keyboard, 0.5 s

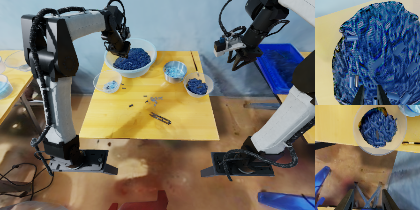R 294 360 410, -13 99 -1, -9 0 100, 41. L -180 466 600, 11 93 36, 96 0 -28, 19. Camera 551, -1 85 53, 100 1 0

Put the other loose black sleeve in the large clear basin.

L> d5 r46 s46 k2 e8 j2 z6
